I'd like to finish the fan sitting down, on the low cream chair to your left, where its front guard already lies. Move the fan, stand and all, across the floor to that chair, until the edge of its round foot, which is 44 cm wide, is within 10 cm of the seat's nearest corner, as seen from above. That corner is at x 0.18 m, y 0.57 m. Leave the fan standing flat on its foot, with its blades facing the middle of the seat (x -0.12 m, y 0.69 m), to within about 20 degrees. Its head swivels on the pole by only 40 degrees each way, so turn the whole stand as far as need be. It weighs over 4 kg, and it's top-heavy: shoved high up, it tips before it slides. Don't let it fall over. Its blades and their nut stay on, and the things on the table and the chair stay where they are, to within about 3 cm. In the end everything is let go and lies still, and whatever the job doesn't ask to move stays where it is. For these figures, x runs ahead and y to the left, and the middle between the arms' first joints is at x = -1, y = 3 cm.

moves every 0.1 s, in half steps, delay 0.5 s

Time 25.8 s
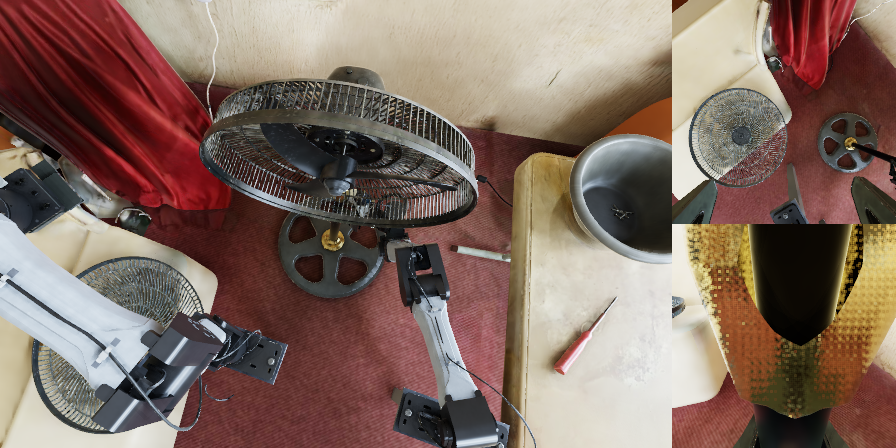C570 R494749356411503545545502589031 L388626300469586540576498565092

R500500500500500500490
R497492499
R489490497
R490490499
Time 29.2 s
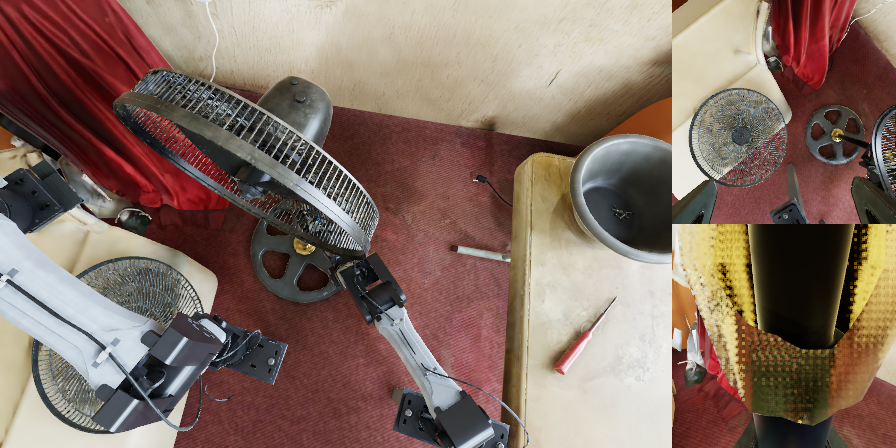C570 R471749352438501579578504562038 L388626300469586540576498565092

R494486494
R499480489
R505484484500496500500
R505476488502492499500
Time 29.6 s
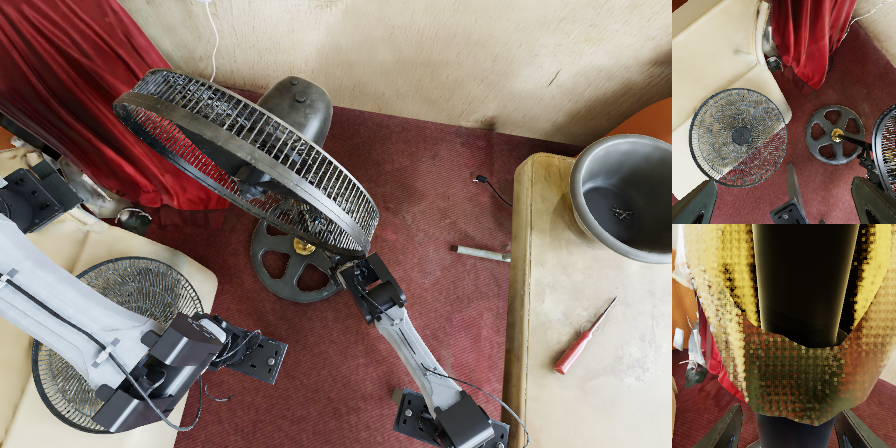C570 R471748351437501578578504562066 L388626300469586540576498565092

R499464498505484502500
R500460504508476502500
R501466511507470501500
R497472511506466499500
R488474511508464498500
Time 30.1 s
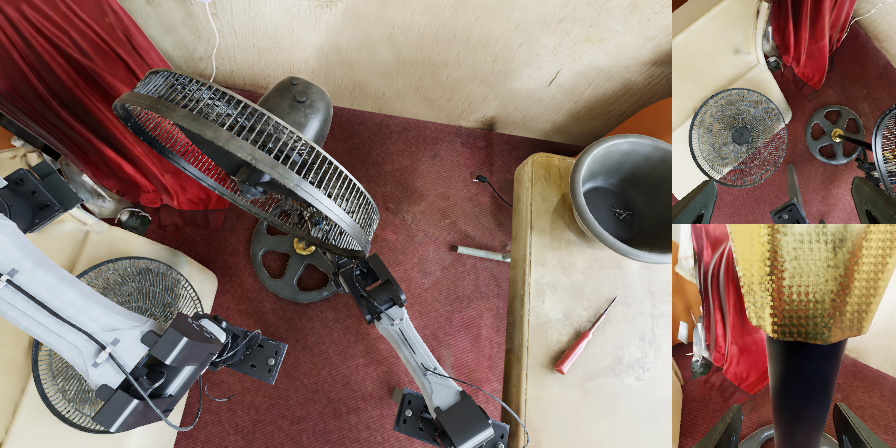C570 R473753346435505576576505564066 L388626300469586540576498565092

R481472511511462499500
R481480506509468500500
R487494498506476499500
R495508491504484498500
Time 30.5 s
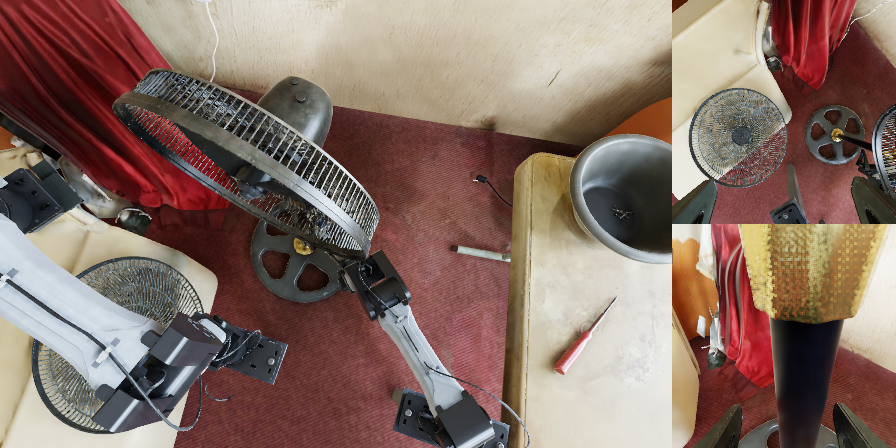C570 R474753346426506567568506573066 L388626300469586540576498565092

R500520488501492497500
R506524490
R509522495
R508518498
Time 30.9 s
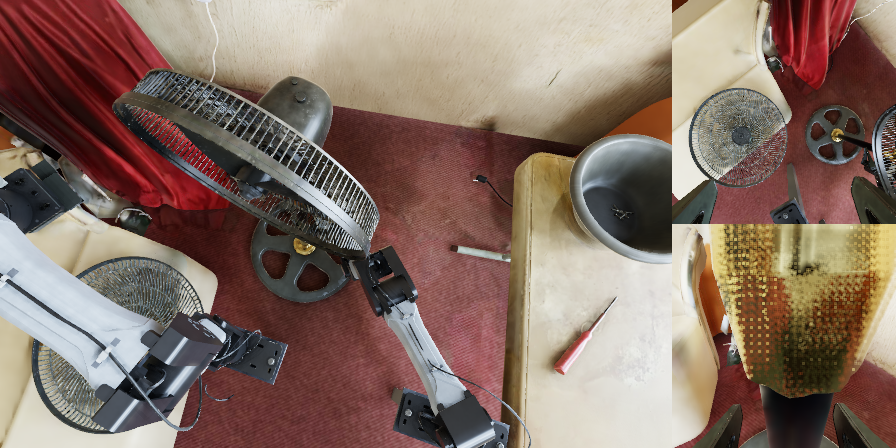C570 R471747350417503555555503583066 L388626300469586540576498565092

R509516500
R509514500
R509514500
R509516500
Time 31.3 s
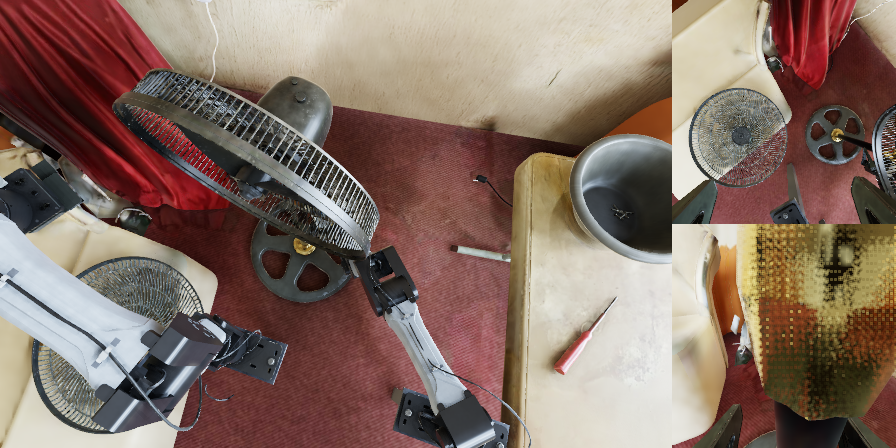C570 R470748348414503551551502586066 L388626300469586540576498565092

R509516500
R509516500
R509516500
R509514500
R509514500
R505508502
R504504503
R504502503
R504504503
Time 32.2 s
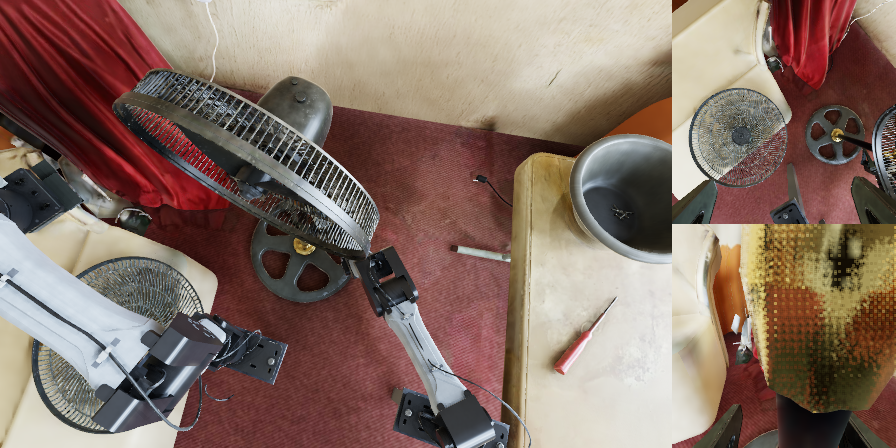C570 R471749348414503551551502586066 L388626300469586540576498565092

R503504501
R504504503
R503504501
R503504501
R503504501
R503504501
R504504503
R509506504499500498460
R513506507500500500460
R517506507500500500460
R509508495500496500468
R509508495500496500469
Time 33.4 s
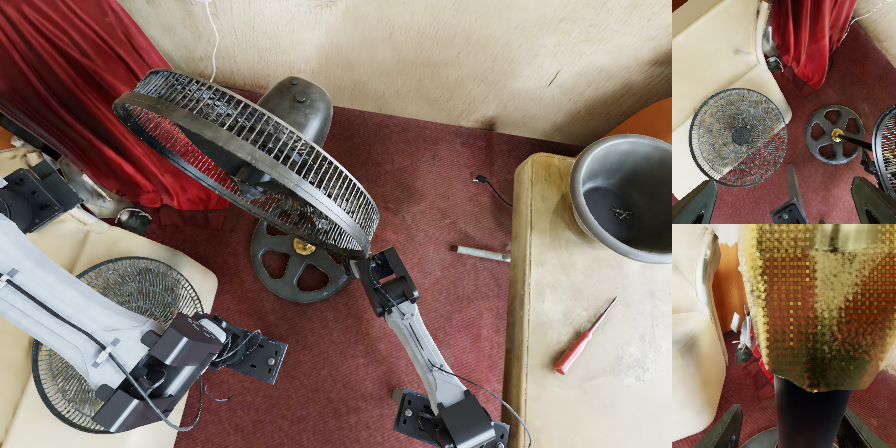C570 R471749348414503552552502586066 L388626300469586540576498565092

R509508495500496500469
R507508496
R507508496
R509508495
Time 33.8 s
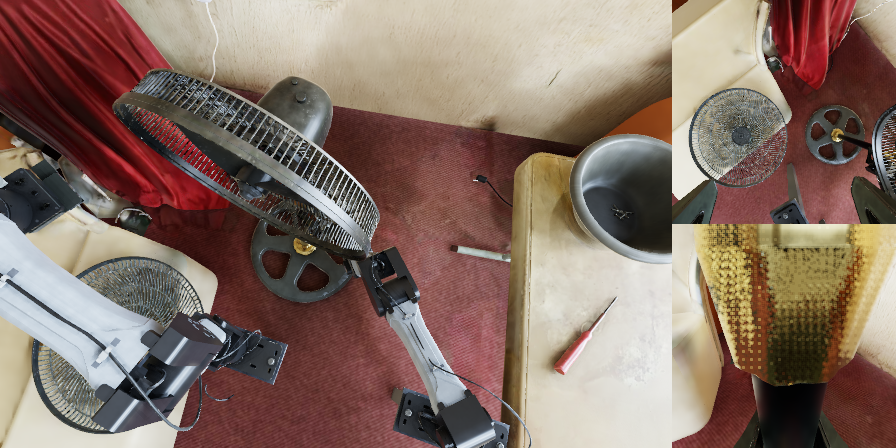C570 R473749350416503553554502584031 L388626300469586540576498565092

R509508495
R507508496
R509508495
R495472507506496503490
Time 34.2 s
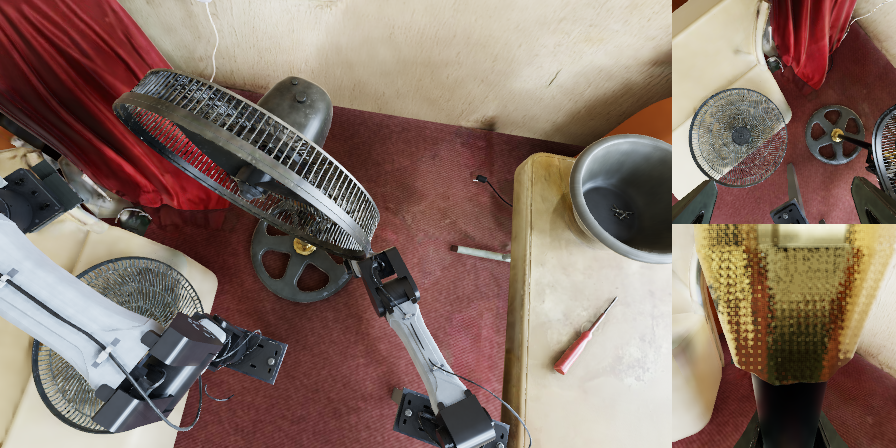C570 R473749350415503553553502585031 L388626300469586540576498565092

R480434518515496506490
R465394528524496510490
R451352540531496515490
R441320546537500518490
R431288553545504523490
R423276551547508527490
R414262551549512530490
R405260547548520533490
R399256544547526536490
R391254539546532539490
R387252532544536540490
R379248525544536540490
R371246518543534541490
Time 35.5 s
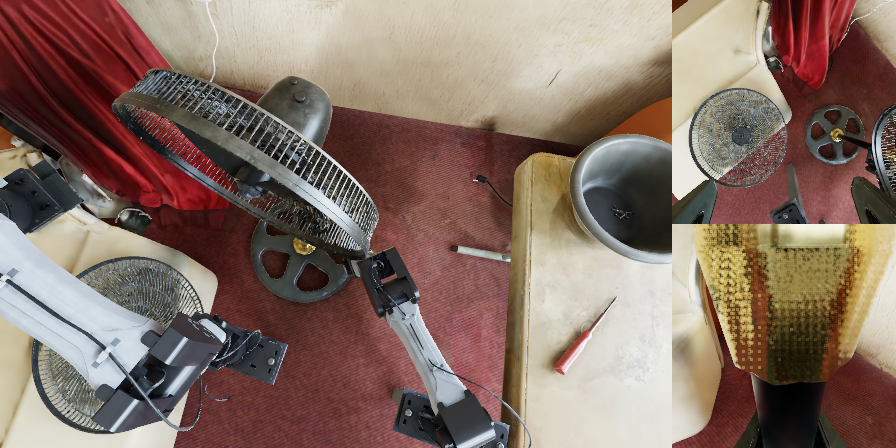C570 R472749350417503555556503583031 L388626300469586540576498565092

R371244518541534541490
R370240516540536544490
R375234521540534544490
R376236520538534548490
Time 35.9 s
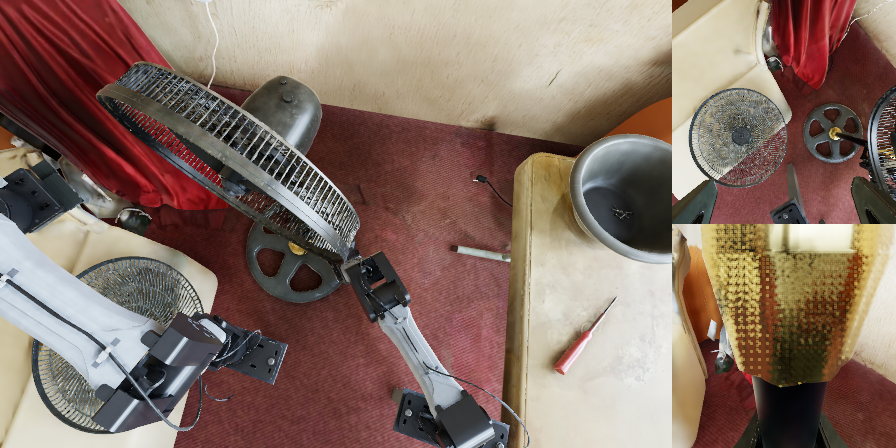C570 R465748349428501570570503572031 L388626300469586540576498565092

R383234519541530546490
R398232522544524547490
R410236519542520548490
R416234521544514547490
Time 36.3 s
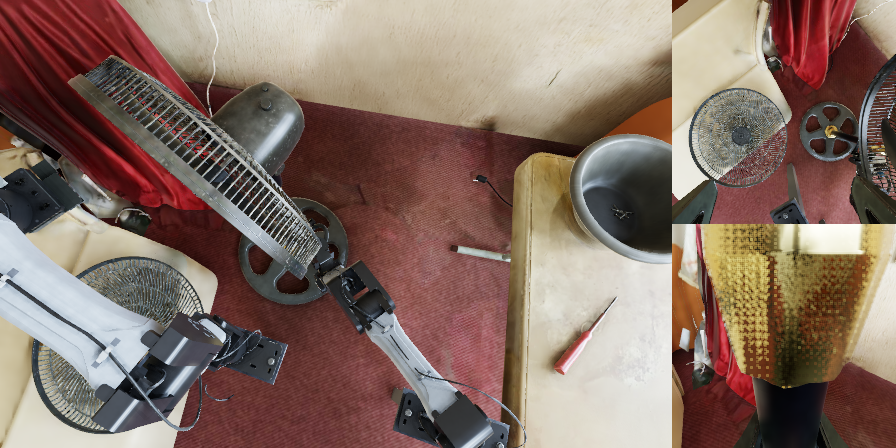C570 R458748347442502581581504558032 L388626300469586540576498565092

R436274528539508538490
R457320530533508532490
R476374527526508522490
R500428525517508514490
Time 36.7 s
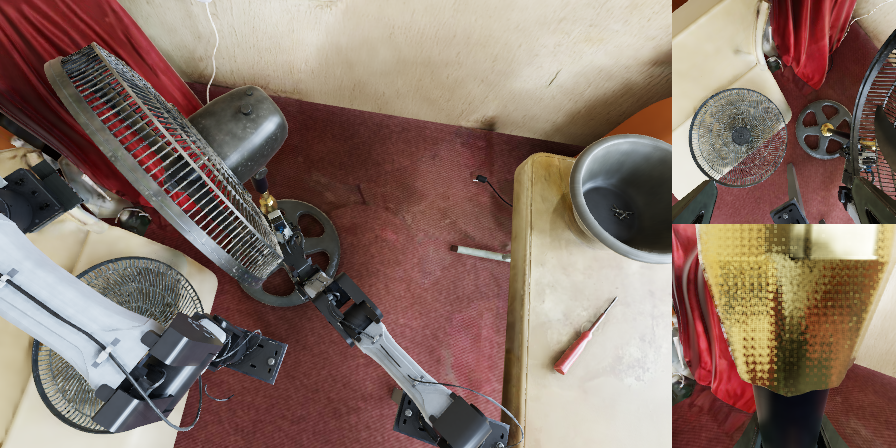C570 R451748345456503590590505544031 L388626300469586540576498565092

R512466518510508506490
R524504507504510500490
R523502508504508500490
R521500509504508500490
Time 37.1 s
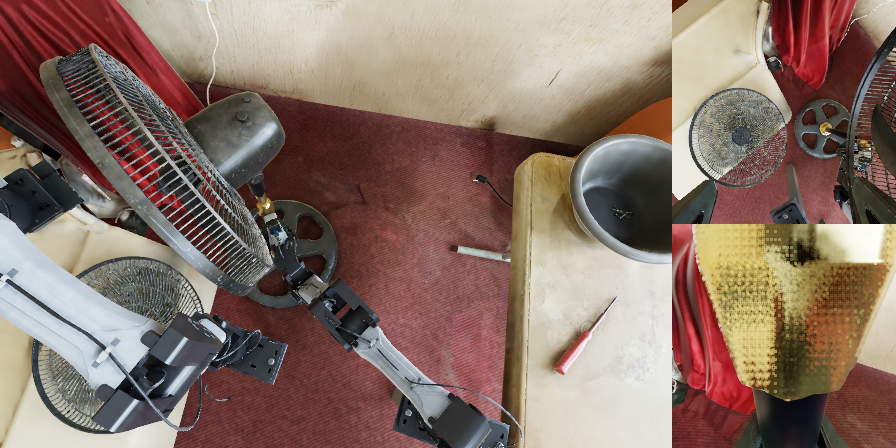C570 R450748344459503591591505541032 L388626300469586540576498565092

R521500509502508499490
R521498509502508499490
R523500508502508499490
R523500508502508499490
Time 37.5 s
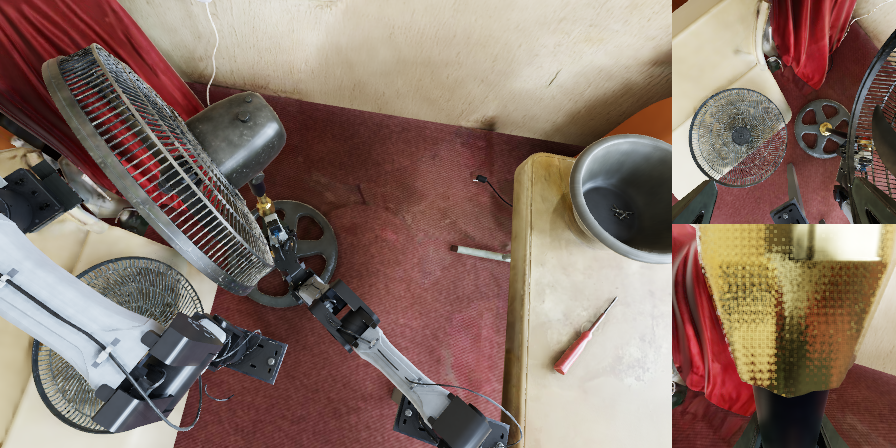C570 R450748344459502591591505541032 L388626300469586540576498565092

R520500507502508499490
R522500506502508499490
R523500508502508499490
R523500508502508499490
R523500508502508499490
R520500507502508499490
R523500508502508499490
R520500507502508499490
R505496502502502499540
R491492496503496501540
R491494496500496500540
R490496494500496500523
R493498488498498501517
R496498484497498499506
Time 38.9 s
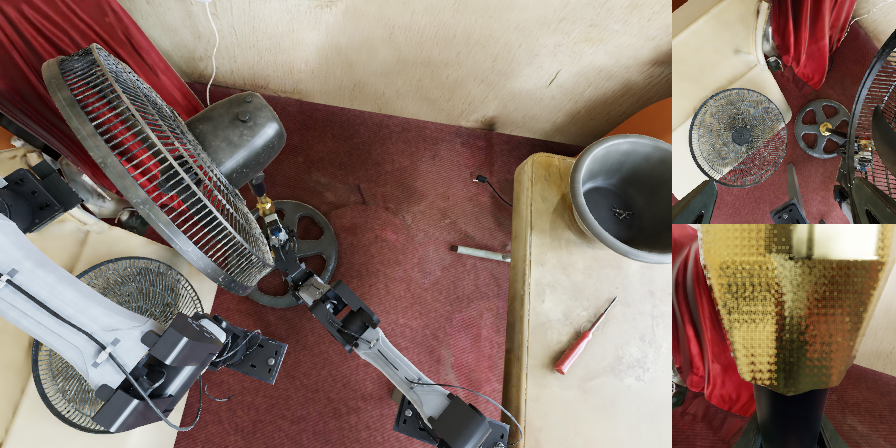C570 R450748344459501591591505541040 L388626300469586540576498565092

R502496470495498498500
R498476462496496500500
R494452451494496501500
R494436447493498504500
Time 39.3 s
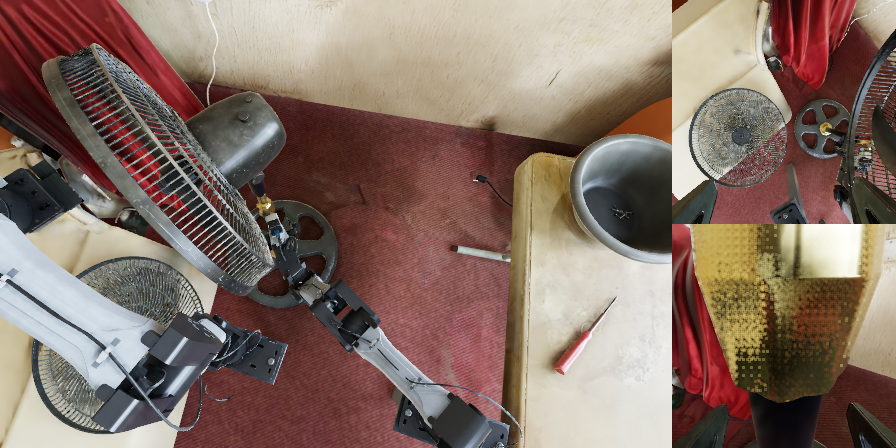C570 R452749344459501591591504541091 L388626300469586540576498565092

R492434436491498505500
R495444428491498505500
R498454433491498505500
R500460441491500505500
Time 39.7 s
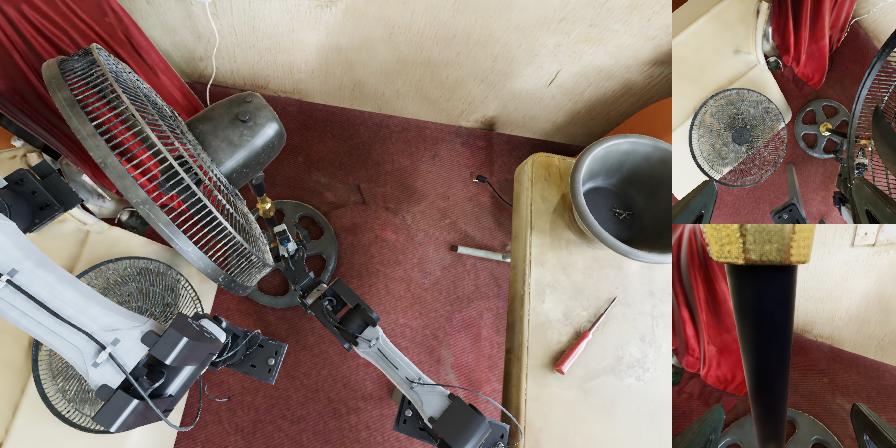C570 R458756337460509591591501541091 L388626300469586540576498565092

R492458461495500507500
R483452477499500510500
R476448493501500511500
R472448499502500512500
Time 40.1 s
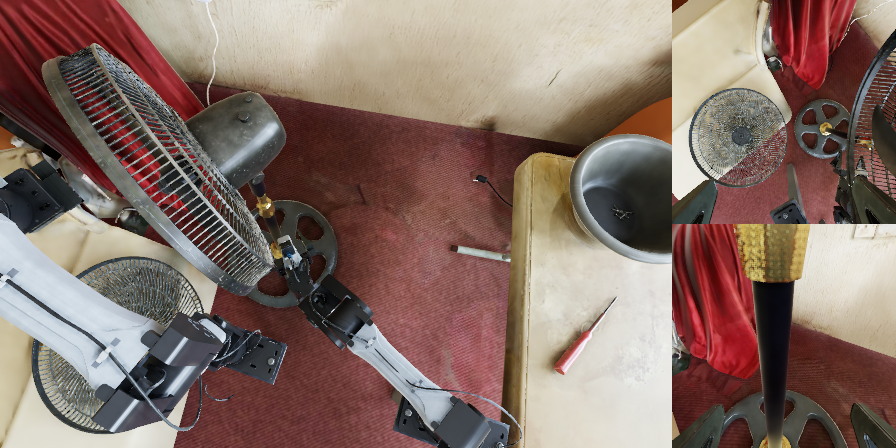C570 R463753323459517590591500541091 L388626300469586540576498565092

R470450500504500511500
R470452500503498510500
R470454500503498510500
R470452500503498510500
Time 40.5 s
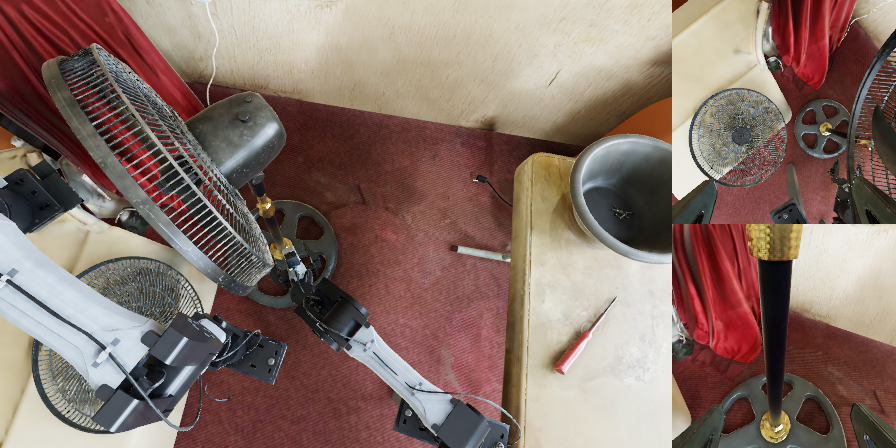C570 R465753319460521589591501541091 L388626300469586540576498565092

R469452501504498511500
R469452501504498511500
R469452501504498511500
R469454501503498510500
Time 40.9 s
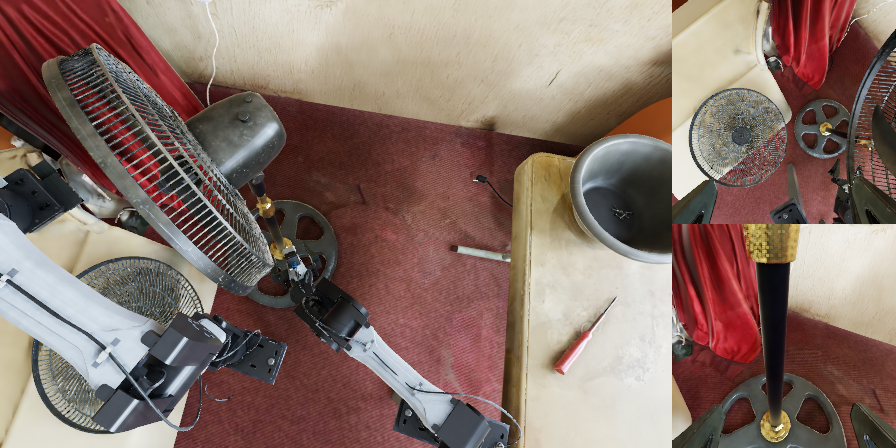C570 R465753319460521589591501540091 L388626300469586540576498565092

R469454501503498510500
R474458503505498509500
R482470501503500505500
R486476499
R486476499
R486478499
R483476498
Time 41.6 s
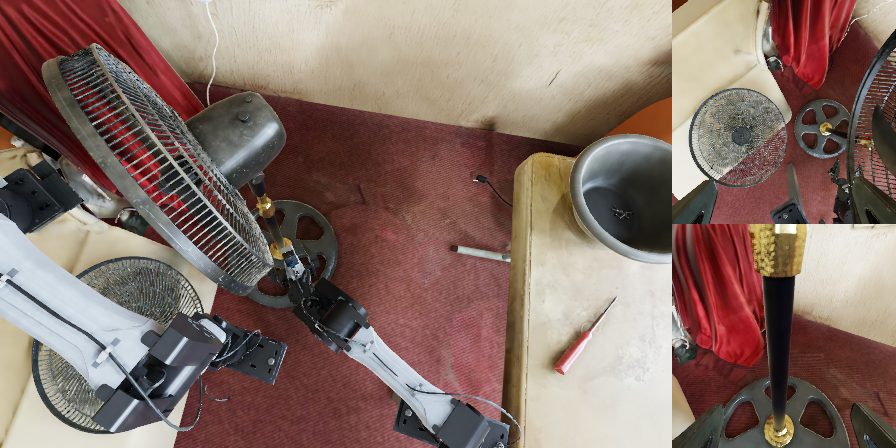C570 R463750319459519589591503541091 L388626300469586540576498565092

R483476498
R483476498
R484476500
R484476500
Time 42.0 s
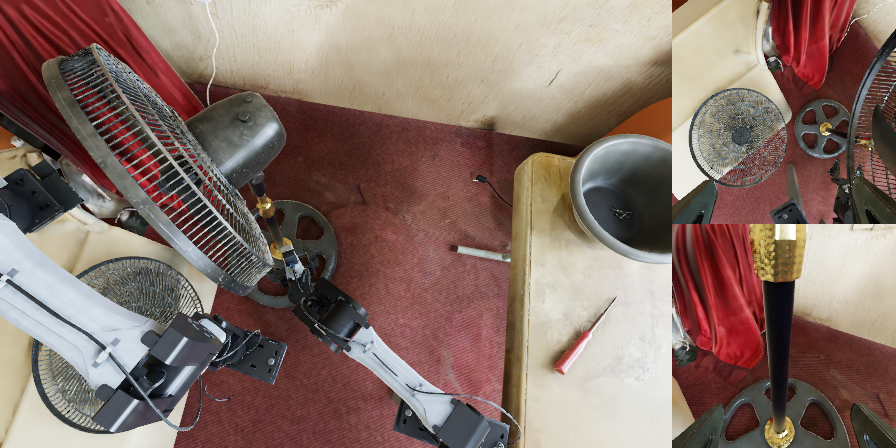C570 R463750319460519590591503541091 L388626300469586540576498565092

R487480500
R490482499
R490484499
R490484499
R489484501
R489484501
R489482501
R489482501
R489482501
R489484501
R489484501
R491486500
R493488499
R493488499
R493490499
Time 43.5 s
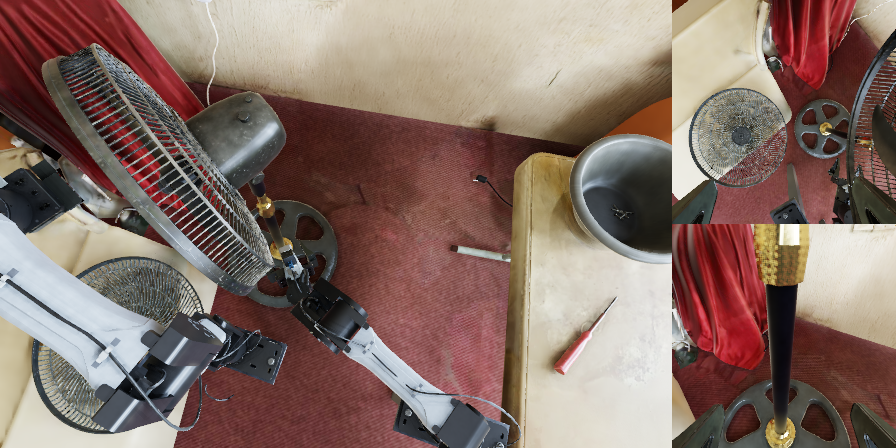C570 R463749319459518590591503541091 L388626300469586540576498565092

R493490499
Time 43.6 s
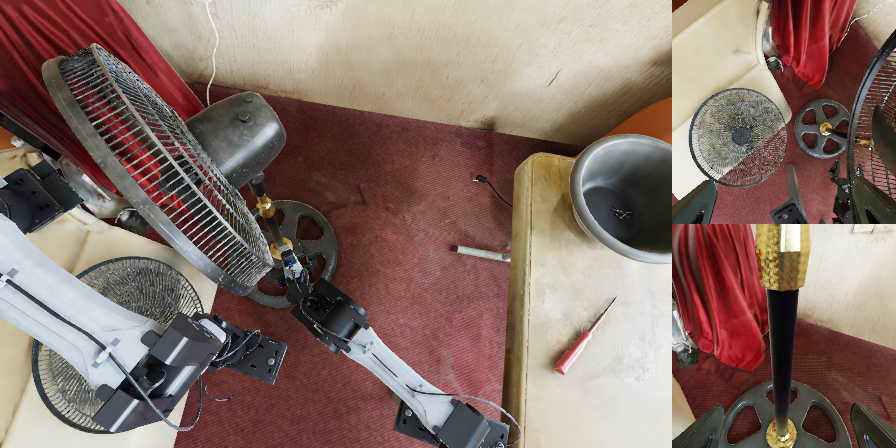C570 R462748319459518590591503541091 L388626300469586540576498565092

done
